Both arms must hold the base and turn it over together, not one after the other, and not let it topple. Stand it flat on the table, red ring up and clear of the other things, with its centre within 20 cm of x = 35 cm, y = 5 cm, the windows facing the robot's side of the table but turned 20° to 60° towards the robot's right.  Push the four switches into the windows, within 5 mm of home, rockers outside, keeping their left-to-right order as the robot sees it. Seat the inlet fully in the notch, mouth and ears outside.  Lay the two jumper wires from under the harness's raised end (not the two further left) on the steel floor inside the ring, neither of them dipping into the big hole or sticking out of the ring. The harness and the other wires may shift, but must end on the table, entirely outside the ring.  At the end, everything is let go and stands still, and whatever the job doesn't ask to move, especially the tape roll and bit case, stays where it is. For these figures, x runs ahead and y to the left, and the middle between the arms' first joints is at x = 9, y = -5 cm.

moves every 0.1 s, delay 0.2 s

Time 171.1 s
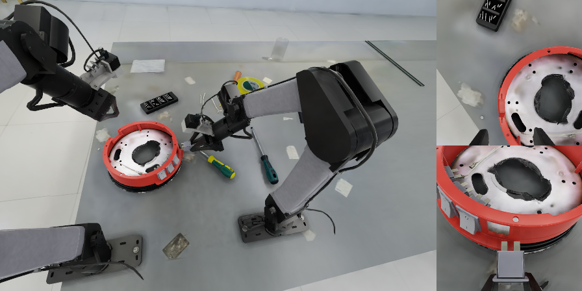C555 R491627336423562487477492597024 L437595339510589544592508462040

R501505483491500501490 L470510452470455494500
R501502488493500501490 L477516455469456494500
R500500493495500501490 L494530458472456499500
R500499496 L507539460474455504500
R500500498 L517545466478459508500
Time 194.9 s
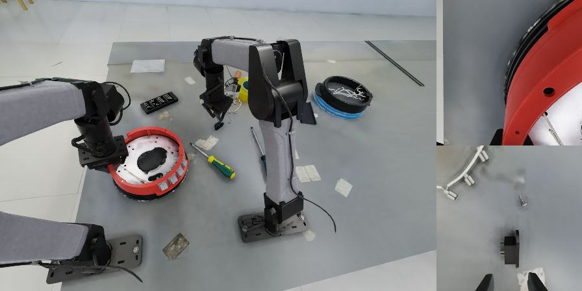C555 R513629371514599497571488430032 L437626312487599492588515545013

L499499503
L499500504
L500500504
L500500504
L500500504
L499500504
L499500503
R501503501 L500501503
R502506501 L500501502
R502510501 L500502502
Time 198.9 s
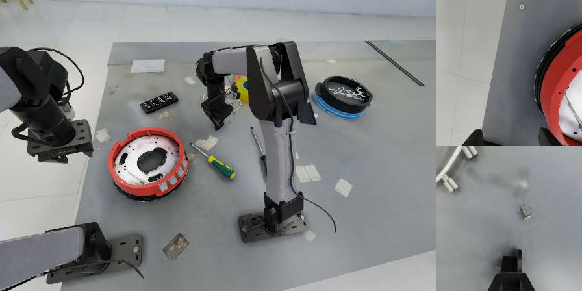C555 R514636370514599498572488431015 L421606310486599508591509540050

R471450491496455503490 L470461496509536494500
R461446487495443504490 L485475500506531493500
R458447484494437504490 L493484503505525493500
R457457480495435502490 L502491505504518493500
R457470477495433501490 L505495506503512494500
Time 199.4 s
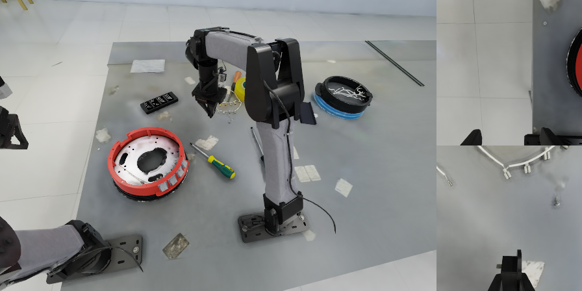C555 R505621372510599504594492467015 L401589305491597521599507514052

R456486474495433499490 L506497507503508494500
R454493475497432499490 L504497507503505495500
R451499477498432499490 L503497507503504495500
R448503478499432499490 L502497507503503495500
R445503480500432501490 L502498506503502496500
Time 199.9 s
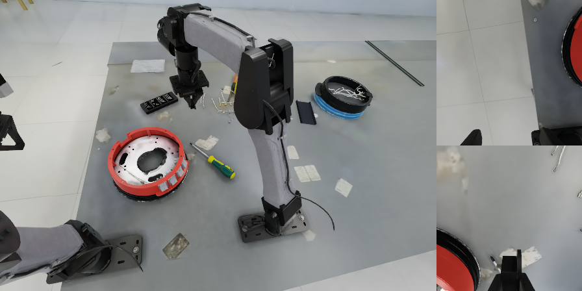C555 R488609366503599510589493546015 L402588305495597523600504502052

R445502480500433501490 L502499503502501497500
R444501481501433502490 L502499501
R444501480501432503490
R447504475500432502490
R448505473501432502490
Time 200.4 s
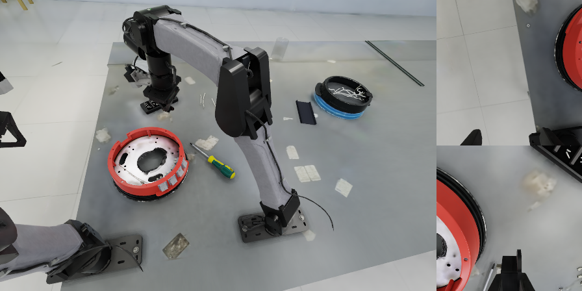C555 R470609361495599512535490593015 L402588306499597525600501500052

R447511464501432501490
R445517456502433501490
R450521452502440500490
R455522453501447501490
R465517465501460502490
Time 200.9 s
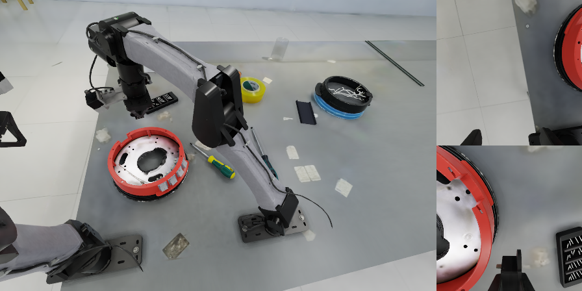C555 R448611351485598509450484585015 L402588306500597525600500500052

R471512477501471504490
R479506488500483504490
R483504493499490505490
R486504494498494504490
R489505492497496503490
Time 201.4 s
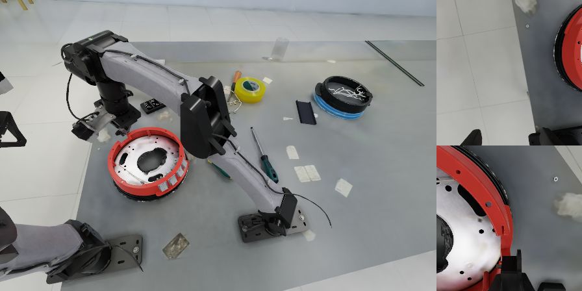C555 R440616341485599505420485558015 L402588306500597525600500500052

R490505492497497502490
R490505492497498503490
R491504493498498502490
R495503493
R497502496
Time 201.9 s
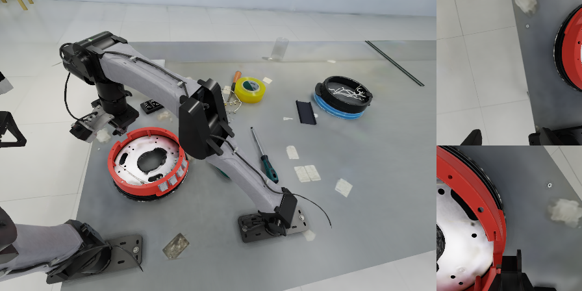C555 R438617341482598504418483554015 L402588306500597525600500500052

R499502499
R501502501
R501502501
R501502501
R502502501
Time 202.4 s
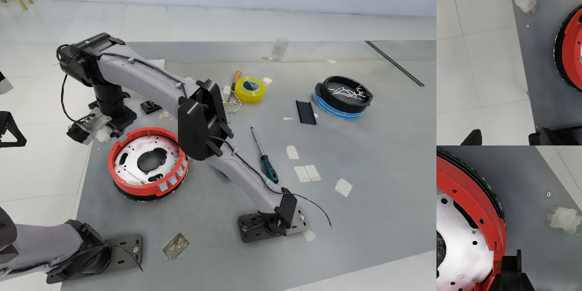C555 R437617339481598502417482553015 L402588306500597525600500500052

R502502501
hold
hold
hold
hold
R502501501498500501490
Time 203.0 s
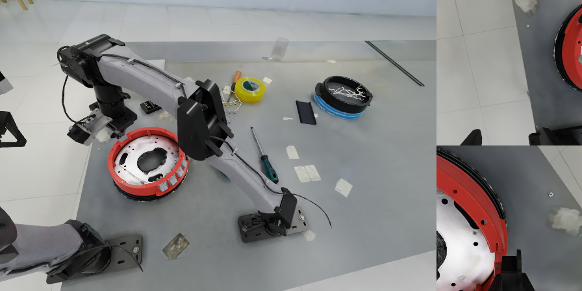C555 R437617339481598502417483554015 L402588306500597525600500500052

R503503502496500501490
R502500501496500501490
R500494501498500503490
R499493501499500503490
R499494501
R499491501
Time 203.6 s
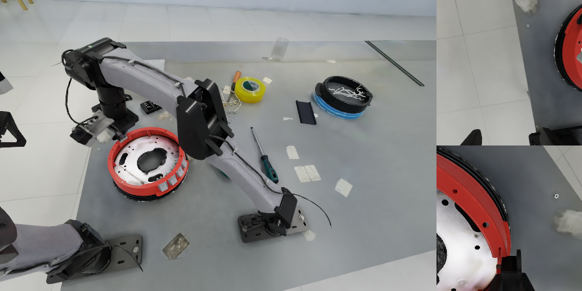C555 R437620339482598499417486554015 L402588306500597525600500500052

R499490501
R499490502
R500491502
R499491501
R499491501
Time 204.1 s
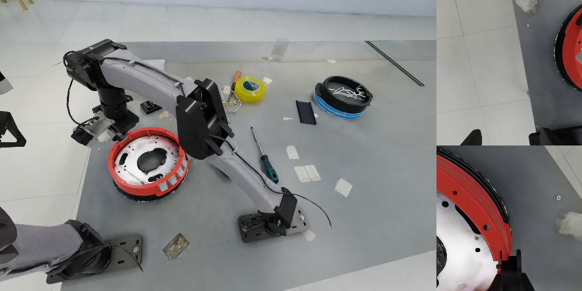C555 R437621339482598498417486554015 L402588306500597525600500500052

R499491500
R499491500
R499491500
R499492500
R499494500
R500497500
hold
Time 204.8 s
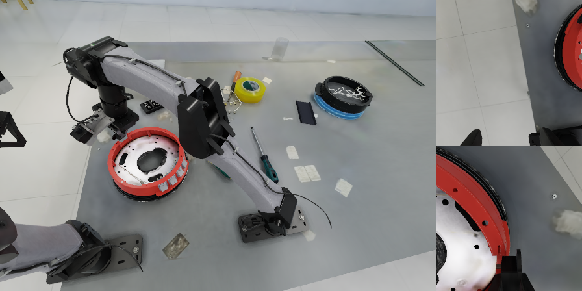C555 R437619339481598498417485554015 L402588306500597525600500500052

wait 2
R500502499
R500502499
R500502499
R501502500
R501502500
R501502500
R503503500499501498490
R505503501498502497490
R505505501498501497490
R505512500497501495490
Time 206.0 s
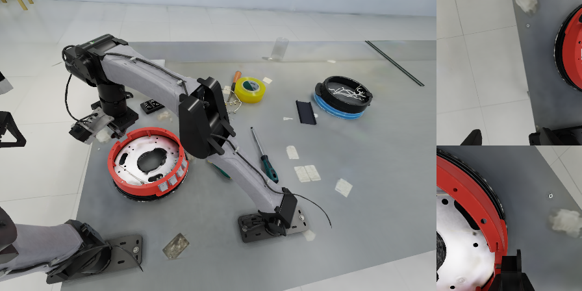C555 R437618339479598499417483554015 L402588306500597525600500500052

R507524499496501493490
R506528499496501493490
R507531499495501493490
R507532499495501492490
R505530500496501493490
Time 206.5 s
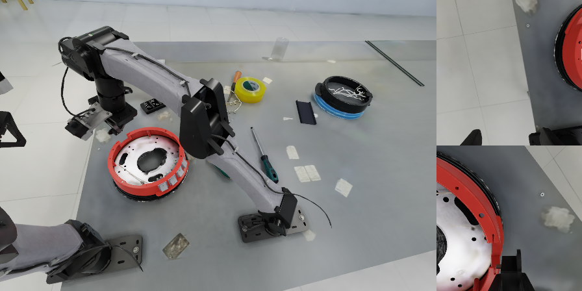C555 R437614339478598500418482554015 L402588306500597525600500500052

R504528500496501494490
R503528500496501494490
R503528500496501494490
R503528500496501494490
R504526500496501494490
R504524500497501495490
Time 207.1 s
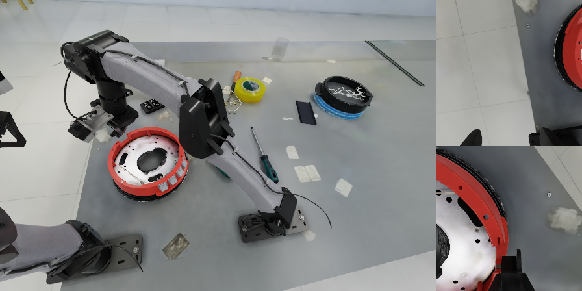C555 R437616339480598499417484554015 L402588306500597525600500500052

R504521500497501495490
R504514499498501496490
R502509500
R501503499
R501498500
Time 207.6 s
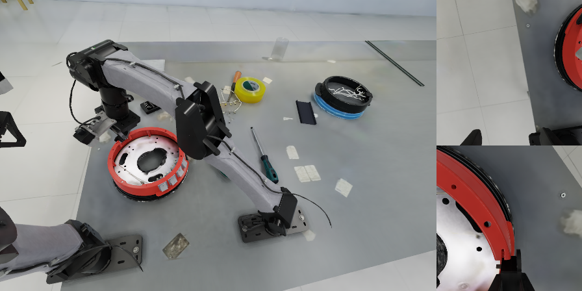C555 R438622339484599496417489555015 L402588306500597525600500500052

R501498500
R501498500
R501498500
R501498500
R501498501
R500498501
R499498501
R499498501
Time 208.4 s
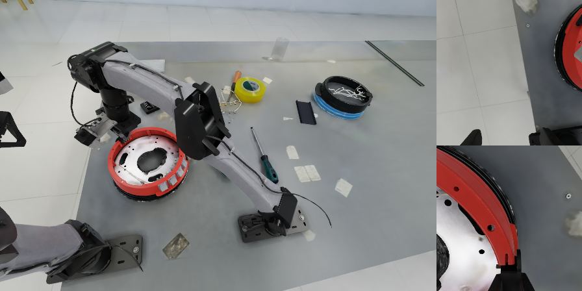C555 R439623339485599495417490555015 L402588306500597525600500500052

R499498501
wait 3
R501503500500500499490
R502504500499501498490
R502506500
R502508499
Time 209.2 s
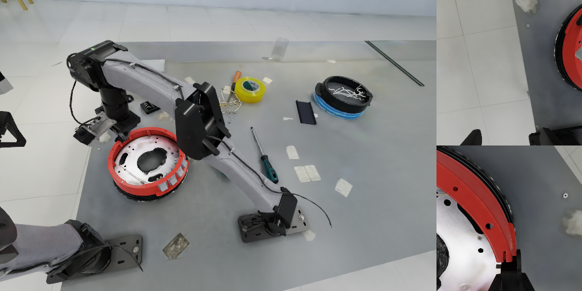C555 R438622339484599496417489555015 L402588306500597525600500500052

R503509499
R503508499
R501504500
R501504500
R501504500
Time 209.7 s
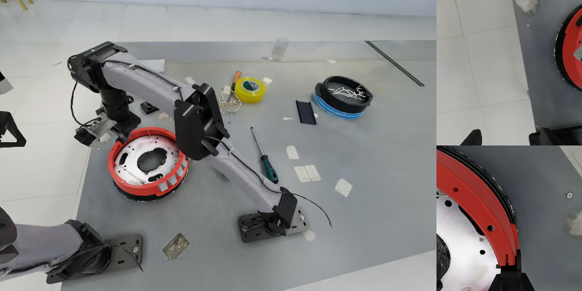C555 R439623339486599495418491556015 L402588306500597525600500500052

R500502501
R500502501
R500502501
R500502500
R500502500
R499501501501499501490
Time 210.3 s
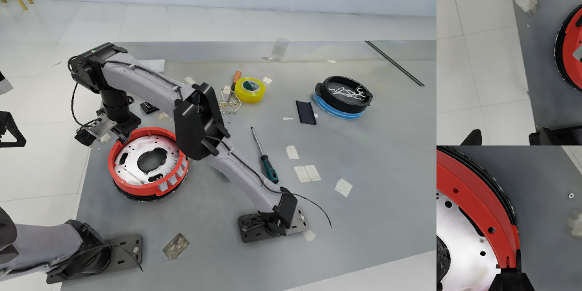C555 R439624339486599495418491556015 L402588306500597525600500500052

R498499502
R498500502
R498501502
R498502502
R498503502500499500490
